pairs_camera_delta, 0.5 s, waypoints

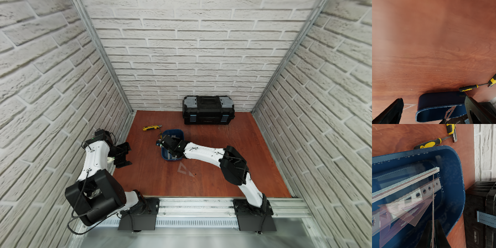R -81 126 802, -15 -11 98, 19 -98 -8, 2. L -338 196 696, 19 44 88, -27 -84 48, 83. Camera 799, 1 -63 -78

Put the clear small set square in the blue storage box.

R: position x=-2 y=+14 z=+15 rotation rx=-1.2 ry=-0.9 rz=-0.4 grip=-1 | L: position x=-5 y=-4 z=+0 rotation rx=+1.2 ry=-1.3 rz=+1.0 grip=+1
